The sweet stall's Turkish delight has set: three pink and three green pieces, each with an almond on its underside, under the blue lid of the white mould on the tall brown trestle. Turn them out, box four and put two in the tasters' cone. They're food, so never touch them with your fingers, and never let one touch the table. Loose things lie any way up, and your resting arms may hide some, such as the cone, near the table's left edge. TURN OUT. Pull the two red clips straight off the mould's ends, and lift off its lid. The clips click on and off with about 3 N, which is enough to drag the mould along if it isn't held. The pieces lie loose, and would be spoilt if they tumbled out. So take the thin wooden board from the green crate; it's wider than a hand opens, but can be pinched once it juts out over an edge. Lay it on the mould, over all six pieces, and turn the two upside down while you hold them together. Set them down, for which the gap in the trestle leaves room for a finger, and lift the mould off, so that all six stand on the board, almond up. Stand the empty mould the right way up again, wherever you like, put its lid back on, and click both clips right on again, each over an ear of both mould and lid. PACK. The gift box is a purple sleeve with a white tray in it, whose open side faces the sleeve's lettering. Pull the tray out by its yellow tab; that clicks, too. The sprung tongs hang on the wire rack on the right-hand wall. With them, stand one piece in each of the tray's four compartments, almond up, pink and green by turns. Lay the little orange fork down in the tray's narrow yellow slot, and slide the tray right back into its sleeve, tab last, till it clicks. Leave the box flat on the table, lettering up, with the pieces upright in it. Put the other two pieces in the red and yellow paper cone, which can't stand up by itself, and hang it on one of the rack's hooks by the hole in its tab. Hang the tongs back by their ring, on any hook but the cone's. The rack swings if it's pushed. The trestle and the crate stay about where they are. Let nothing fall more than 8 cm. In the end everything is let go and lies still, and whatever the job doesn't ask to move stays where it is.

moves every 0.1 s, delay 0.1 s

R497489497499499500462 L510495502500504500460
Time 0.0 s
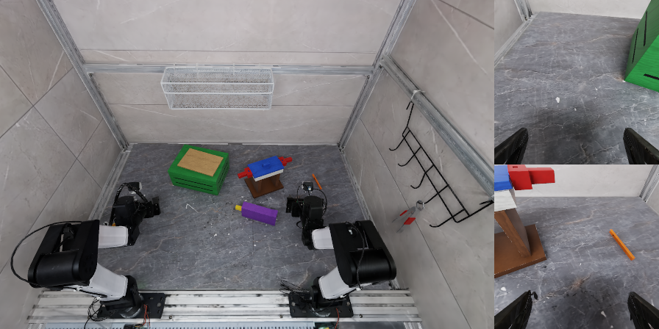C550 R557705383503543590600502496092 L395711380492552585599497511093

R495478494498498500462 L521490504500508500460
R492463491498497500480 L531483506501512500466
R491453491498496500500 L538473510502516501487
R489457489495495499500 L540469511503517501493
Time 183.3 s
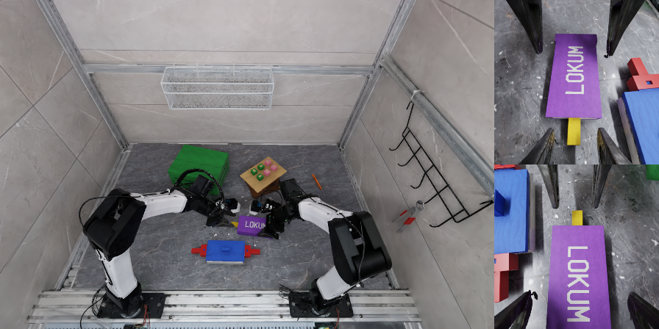C550 R510710354437577506514504599092 L486711356575565489486499401041

R499506500 L500508500
R499513500 L502515499
R500520499 L502522499
R500524498 L503527500
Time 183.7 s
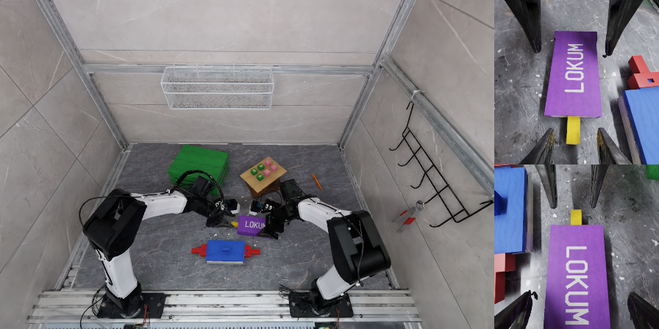C550 R510712354437577506514503599092 L486712356575565490487499401041

R500522500 L504531501
R499521503 L504534500498501500500
R499513503 L504526500
R499506503 L503517500
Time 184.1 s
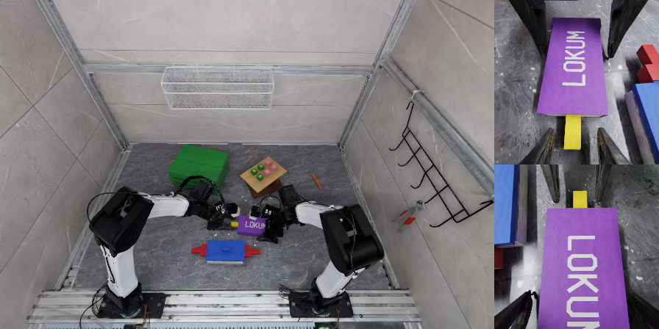C550 R511719354437578505514505599092 L486718356575565490487499401041

R499500502501500501469 L503510500499501500468
R499500501501500501469 L503509499499501500468
R499500500500500500483 L502509498499501500484
R500500500500500500491 L502509498498501500494
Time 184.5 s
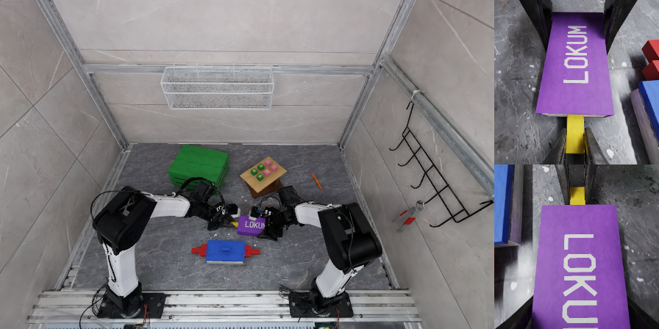C550 R510720354437577506514504599070 L486720357575565490487500401015

R500500500500500500491 L502509498498501500494
R500500500500500500491 L502509498498501500494
L502508498
L502508498
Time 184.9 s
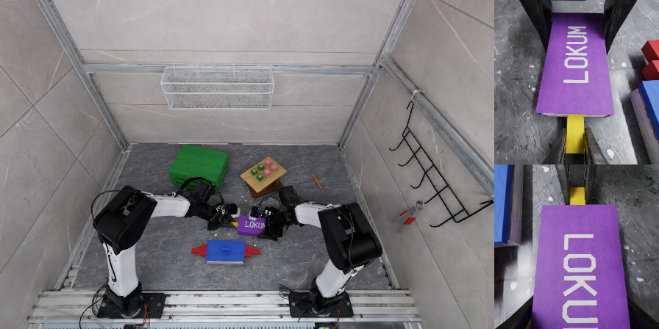C550 R510720354437577506514504599070 L486720357576565490487499401015

L496508499
L490507501
L485506501
L480506500
L472506501
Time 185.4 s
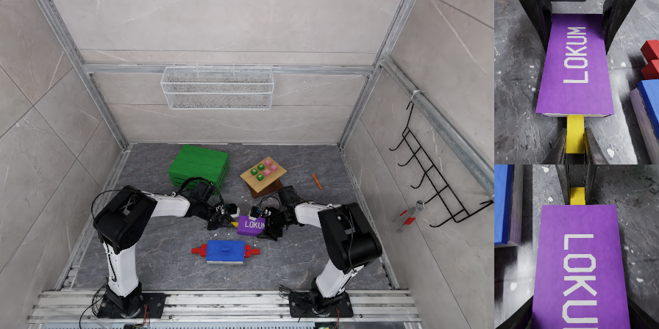C550 R510720354437577506514503599070 L486720357576564489486500401015

L466505501
R502501498 L458506501498499503490
R503502498 L454506501498498504490
R503502497 L451506501499498505490
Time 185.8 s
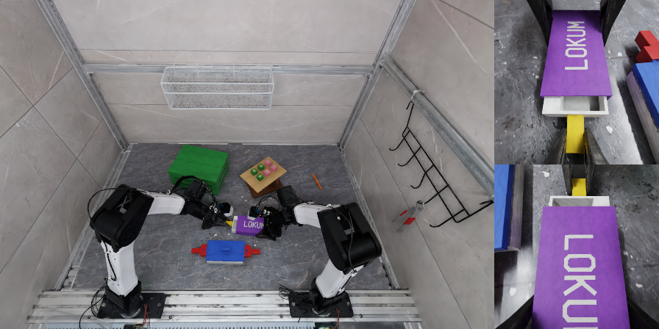C550 R509720354436577506513503599070 L480720358578561488485500401015

R503502497 L450505501499498506490
R503502498 L461505500499498506490
R503502498 L464504499499499506490
R502502498 L467503499500499506490
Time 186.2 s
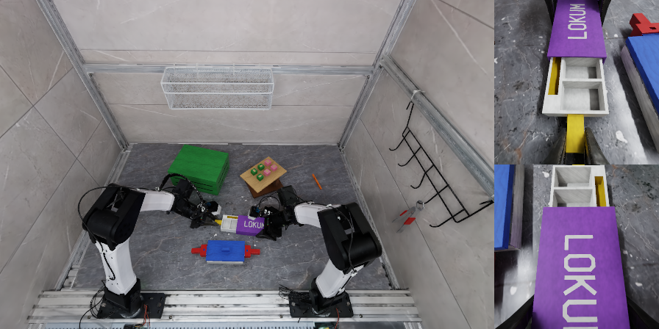C550 R509719354436577506513503599070 L469720359579561488486499401016

R501502498 L468503499500499506490
R501502498 L474503498500500507490
L477502498500500507490
L479502499500500507490
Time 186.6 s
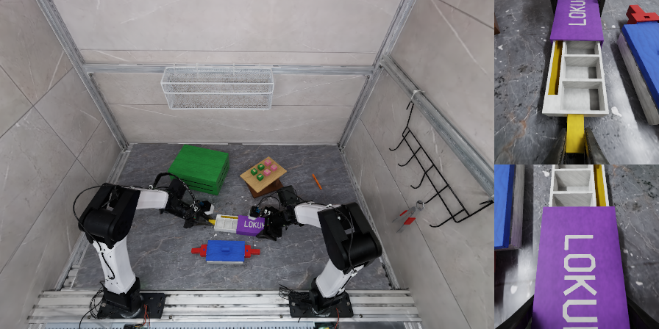C550 R510720354436577506513504599070 L463721360579561488486499401016

L479502500500500506490
L479502500500500506490
L480502500501500506490
L481502500500500506490
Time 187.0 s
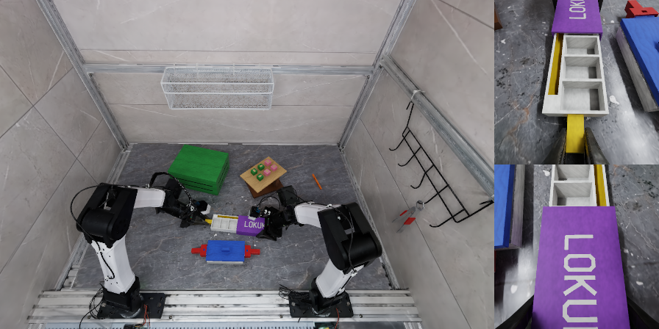C550 R510720354436577506513503599070 L460721360578561489487499401016

L481502500500500506490
L484502499500500506490
L487502499500500506490
L490502499500500506490
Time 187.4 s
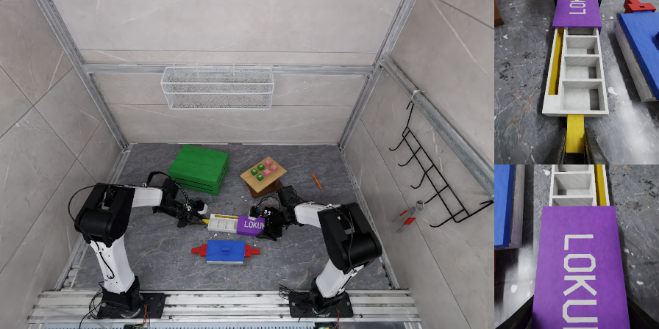C550 R510720354436577506513504599070 L457721360578561489487499401016

L490502499500500506490
L490502499500500506490
L490502499500500506490
L491502499500500505490
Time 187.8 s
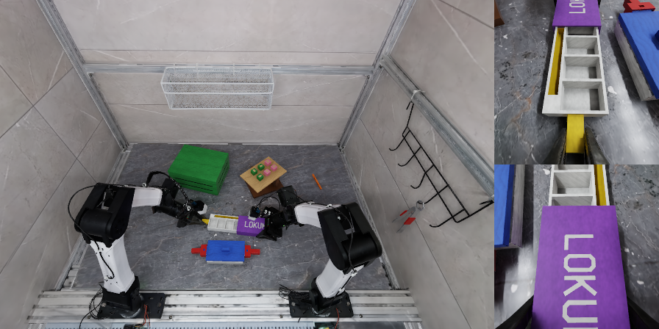C550 R510720354437577506513504599070 L457720360578561489486499401016

L493502499500500505490
L495502499500500504490
L496502499500500503490
L497503499
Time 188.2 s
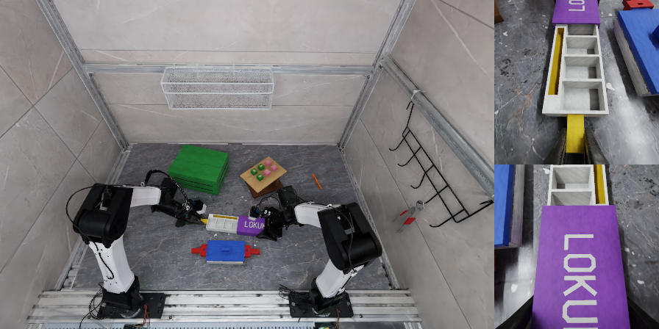C550 R510720354437577506513504599070 L455720360577563489486499401016

L498504499
L498504499
L498504499
L498504499
L498503499
L498503499
L498503500
L499503499
L501503499
L504504498
L506504498
L508503498
L510503498
L511502498
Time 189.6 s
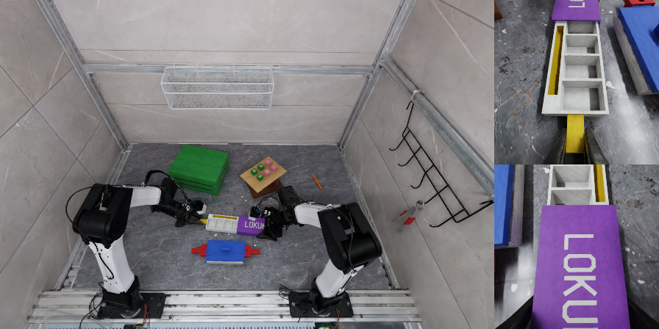C550 R510720354437577506513504599070 L455720360576564489487499401016

L510501497
L510500497
L509500497
L509500497
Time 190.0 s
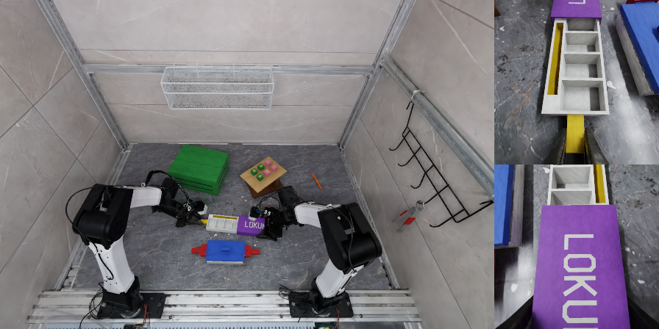C550 R510720354437577506513504599070 L455721360575566489487499401016

L509500498
L508500498
L507500498
L506500498
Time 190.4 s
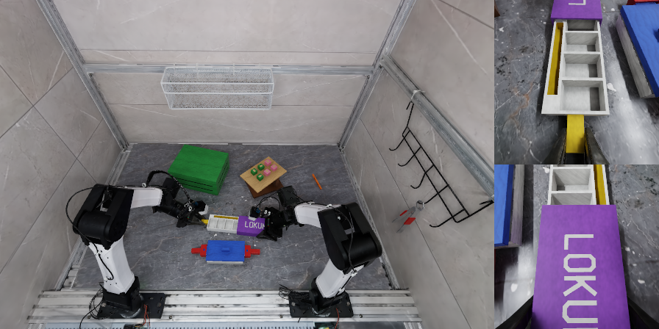C550 R510720354437577506513504599070 L456721360575566489487498401016

L504500498
L503500498
L503500498
L503500498
L503500498
L503500498
L503500498
L503500498
L503500498
L503500498
L503500498
L500500499
L497500499
L494500500
L493500500
L494500500
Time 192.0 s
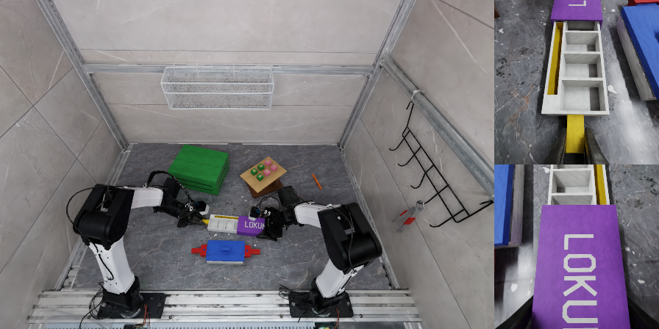C550 R510720354437577506513504599070 L457721360575566489487499401016

L494500500
L495500500
L495500500
L495500500
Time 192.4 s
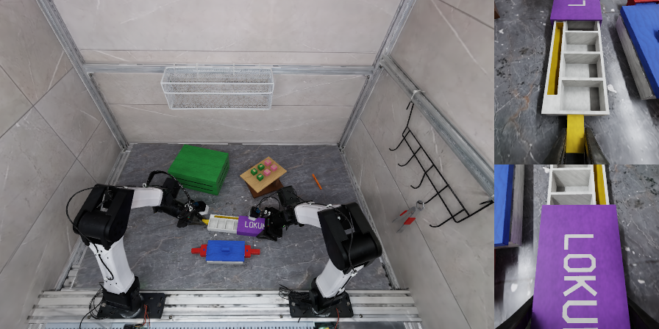C550 R510720354437577506513504599070 L457721360575566489487499401016

L495500500
L496500500
hold
hold
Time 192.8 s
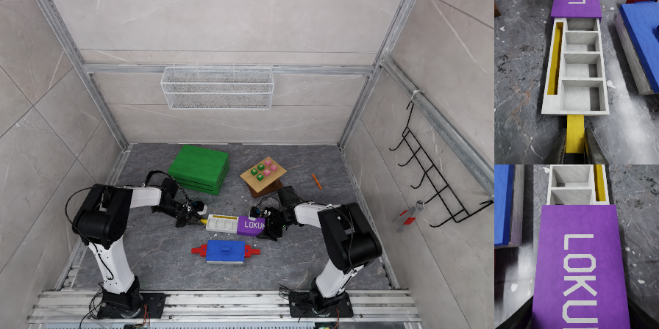C550 R510720354437577506513504599070 L455721360575566489487499401016

hold
hold
hold
L498500500
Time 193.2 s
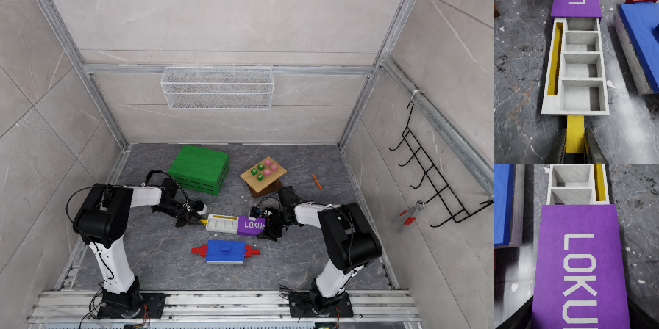C550 R510720354437577506513504599070 L455721360575565489486499401015

L495500500
L492500500500500499490
L493500501
L496499501
hold
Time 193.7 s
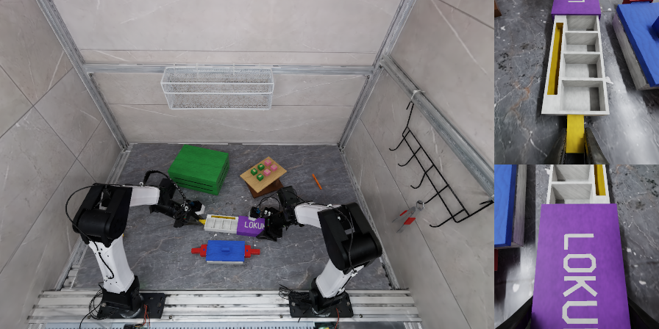C550 R510720354436577505513504599070 L454721360576564488486498401015

hold
hold
hold
hold
hold
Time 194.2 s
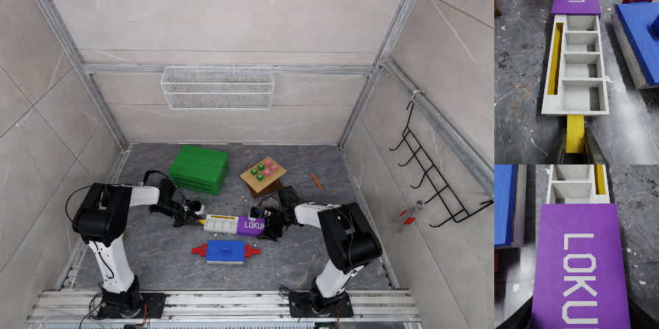C550 R510720354436577505513504599070 L453721360576564488486499401015

hold
hold
R501500501500500500523 L501499501500500500522
R501500501500500500523 L501499501500500500522
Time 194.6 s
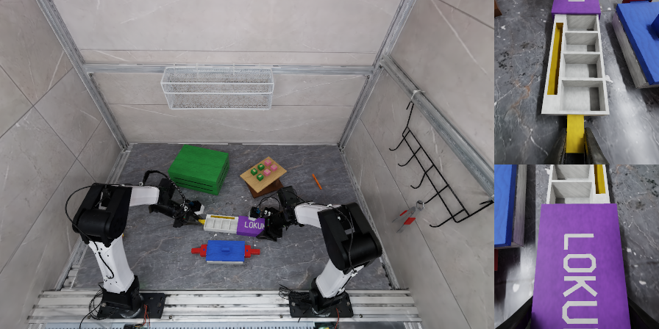C550 R510720354437577505513504599073 L453721360576564488486499401017

R499499501500500501516 L501498501500499499517
R497498500 L503497502
R497498500 L503497502
R497498501 L503497501
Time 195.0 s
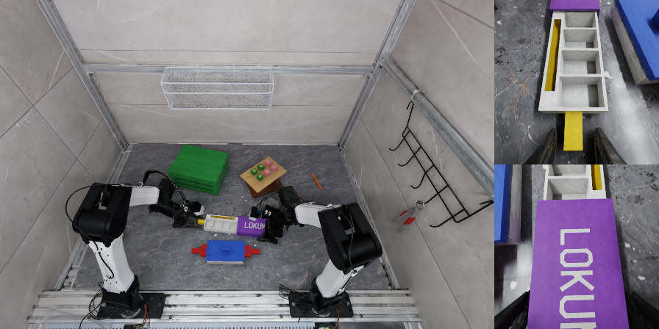C550 R511720354438578506514504599091 L452722359575565488486498401036

R498498501 L503497501
R498498501 L503497501
R498483501 L502484500
R498468500 L502472498
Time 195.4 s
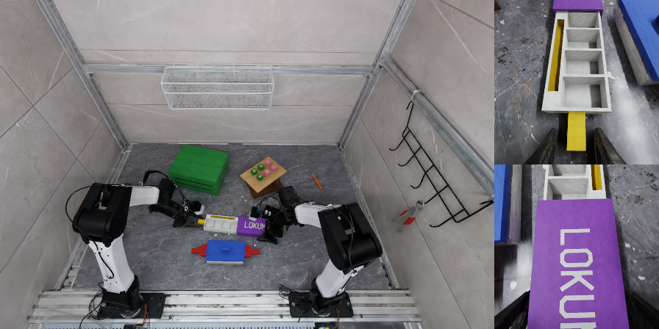C550 R511720354438578505514504599091 L452722360575565489487498401036

R505458508501502502500 L502459498
R511450517504506503500 L503448500
R520457527505511504500 L504456502502501498500
R526467529504513504500 L503471499
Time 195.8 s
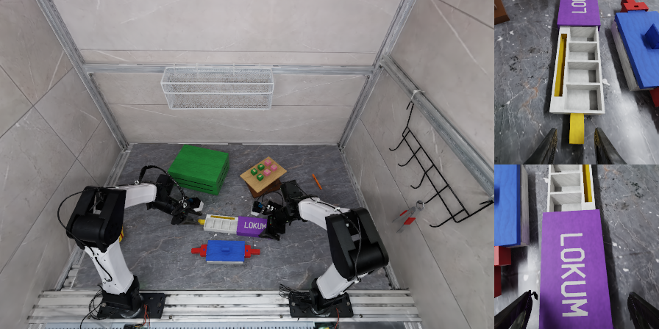C550 R514712356439579507518506598091 L452714361574566490488499401036

R527475529504514504500 L502484495
R527476531505514504500 L502488496
R526474535506515504500 L503488498
R528473538506516504500 L503488499500501497500
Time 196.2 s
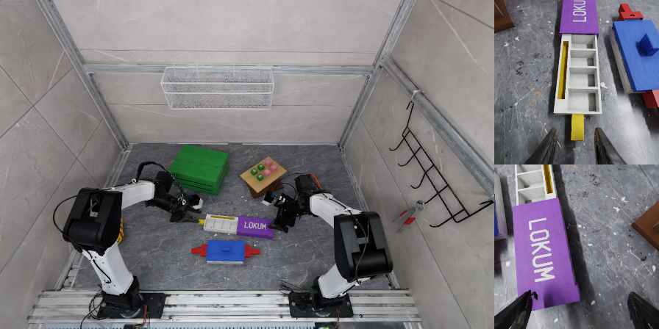C550 R524708363440578516533506594091 L452711360574566489488498401036

R518476530506512504500 L503488500501501497500
R519480530505512504460 L503488501502501497500
R522484531505514504460 L503491501502501497500
R528482538506516504460 L503494500501501497500
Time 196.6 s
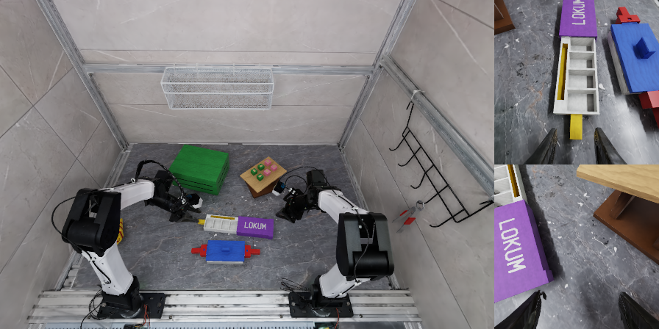C550 R533705370442577526546505589063 L452710360574566489488498401036

R533482543507518503480 L502497500
R533483546508518503489 L502499500
R533484546508518503500
R534487546509519502500
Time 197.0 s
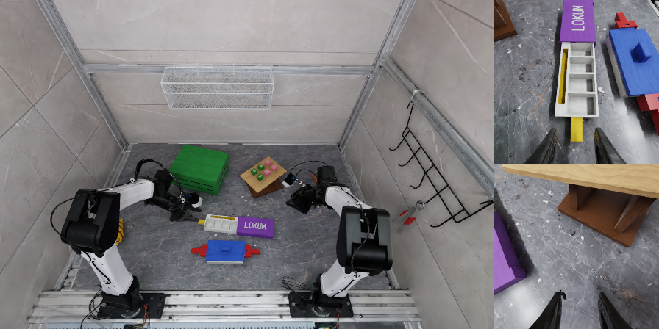C550 R543705379446577535561507579033 L453708360575565489487498401036

R535488547509519502500
R536488548510519502500
R537489549510519501500
R538490549510519501500
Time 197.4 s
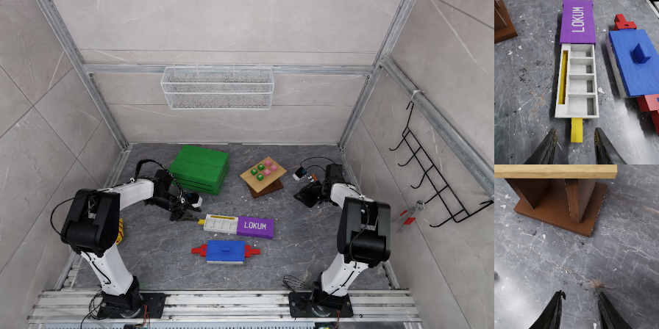C550 R554707388453576545574508566033 L453708360576564489487499401036

R538490549511519501500
R528487541511514500500
R528487541511514500500
R530488543511515500500
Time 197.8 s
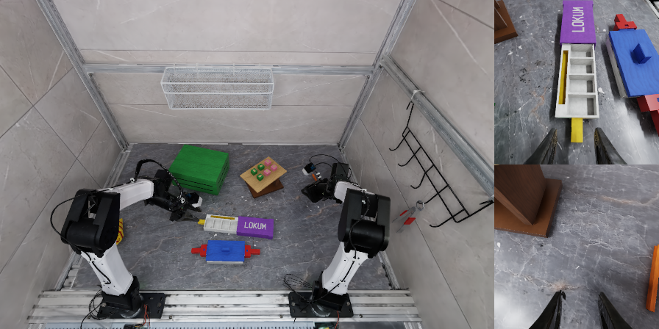C550 R564711396460575552584508553033 L453708360576564489487499401036

R535489547511517500500
R531488540511515500500
R528486537511513500500
R525483535511511499500
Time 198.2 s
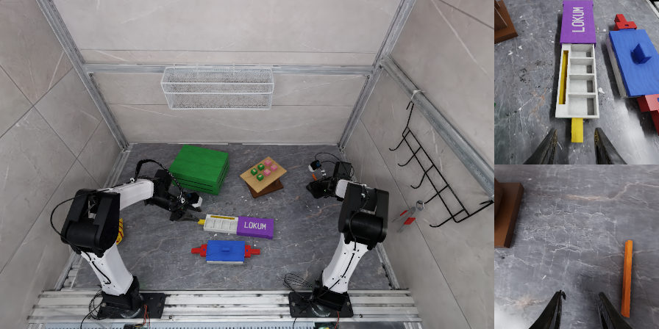C550 R572715403467575557591508541033 L453708360576564489487499401036

R524482535511510499500
R522482532511510499500
R519482529511508499500
R517482527510507499500
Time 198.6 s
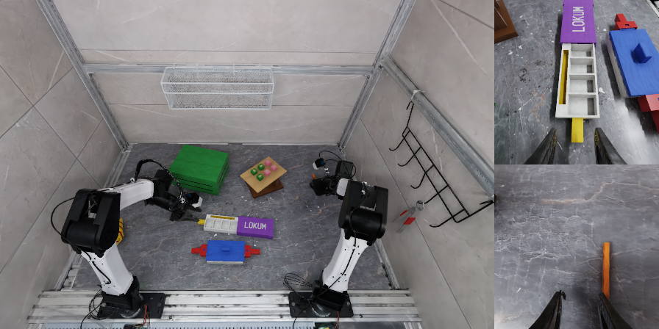C550 R577716408472574561594508533033 L453708360576564489487499401036

R516481527510506499500
R515480526510506499500
R514480525511506498500
R514480525510506498500
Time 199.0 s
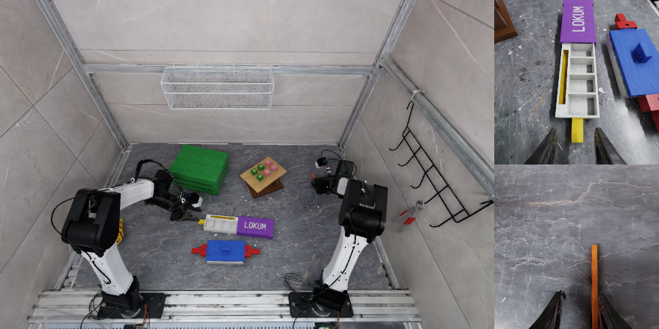C550 R579717410475574562595508529033 L453708360576564489487499401036

R513480523510504498500
R511479522510503499500
R509478520510502499500
R508478519510502498500
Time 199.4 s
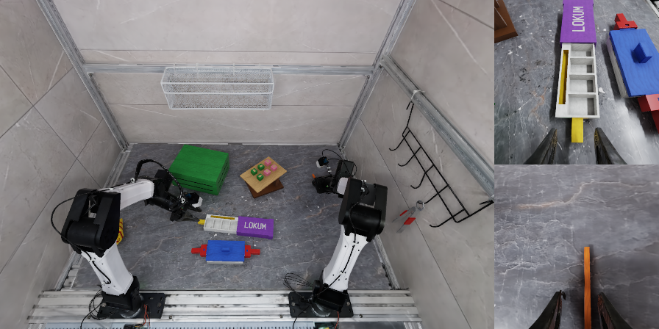C550 R581718412477574563596508526033 L453708360576564489487499401036

R507477519510502498500
R507477519510502498500
R506480517509501498500
R504484512507501499500
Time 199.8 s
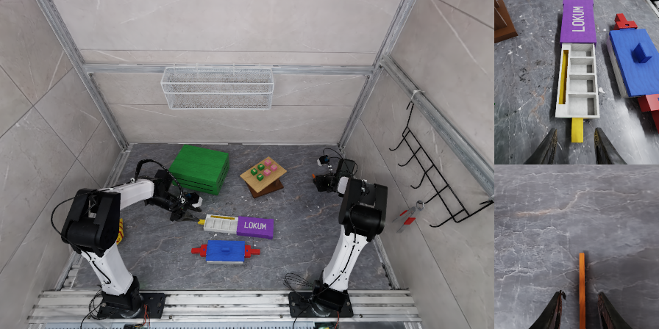C550 R582716414478572566597506525033 L453708360576564489487499401036

R503490507505500499500
R501495502
R500497500
R499498499
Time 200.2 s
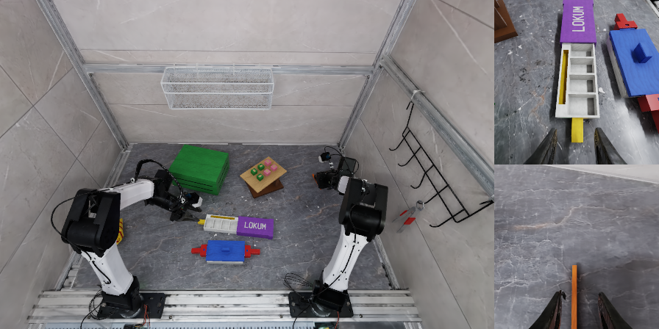C550 R583713417480569570597504525033 L453708360576564489487499401036

R499499498
R498500498
R499500498
R499500498
R499500498
R498500498
R498500498
R498500498
R498499499
R499499499
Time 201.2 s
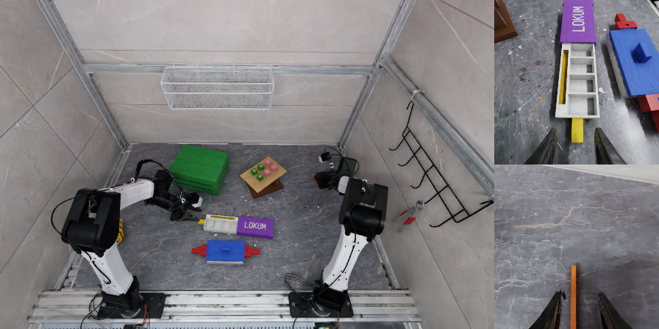C550 R583713416480569570597504525033 L453708360576564489487499401036

R499498500
R499498500
R496505499
R494511499
R493515499
R495514501
R496511503
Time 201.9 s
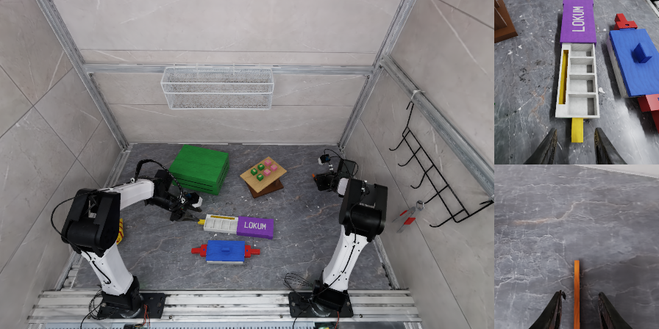C550 R583715415479569570597504525033 L453708360576564489487499401036

R496513504
R497516503
R498520502
R498524501497501501500
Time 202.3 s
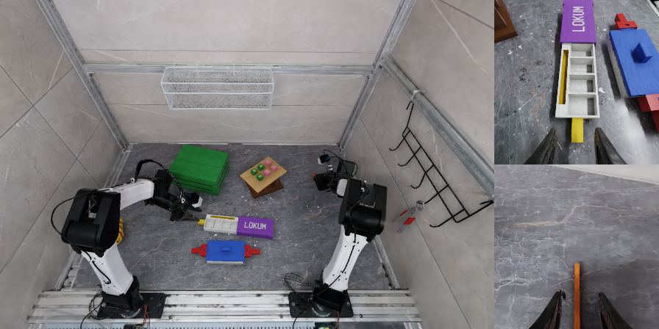C550 R582714416480567571597502525033 L453708360576564489487499401036

R497527500496501501500
R497526499496501501500
R497522499496501501500
R497519500497501501500
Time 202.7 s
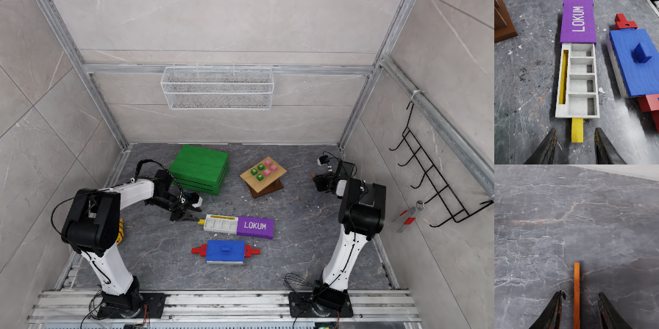C550 R582716416480567571597502525033 L453708360576564489487499401036

R497518500497501501500
R497518500497501501500
R497519499496501501500
R497517499496501501500
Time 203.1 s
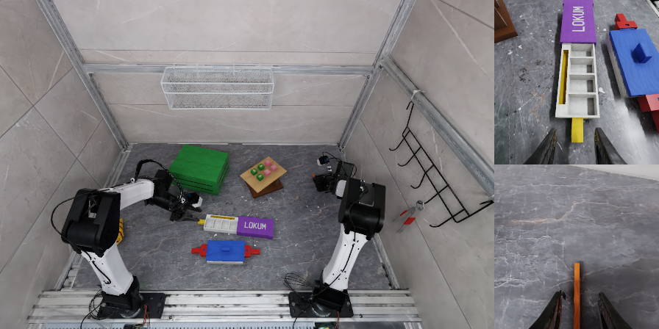C550 R582718416479567571597503525033 L453708360576564489487499401036

R500510499
R502504500
R502504500
R502504500
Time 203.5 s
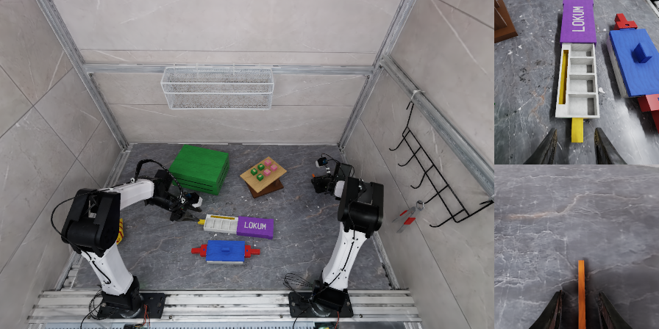C550 R581720416479568570597504525033 L453708360576564489487499401036

R502503499
R501503499
R501504499
R501503499
R501503499
R501503499
R501503498
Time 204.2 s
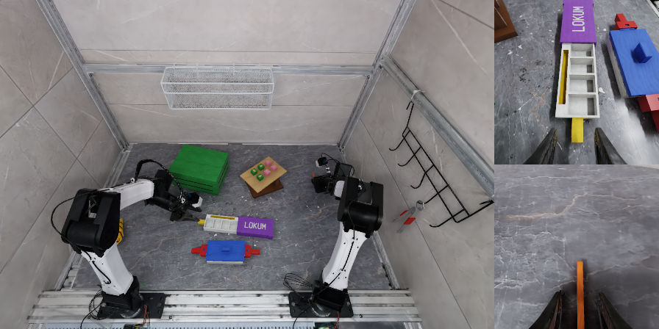C550 R581720416479568571597504525033 L453708360576564489487499401036

R500503498
R500503497
R500503497
R500503498499500500473 L493495499
R500503498499500500473 L487490499
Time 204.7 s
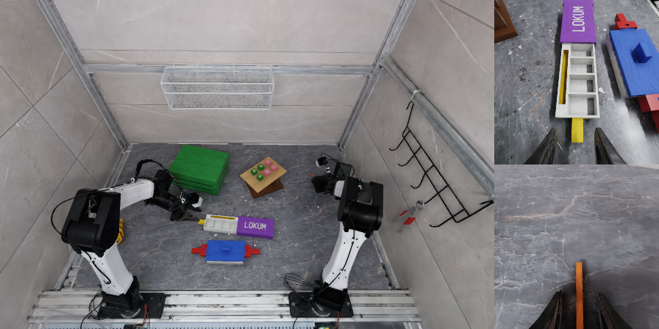C550 R581720417479568570597504525025 L453708360576564489487499401036

R501503498499500500489 L477481498
R503503498 L468473498500499500500
R502503498 L474476495
R501491497 L473473492
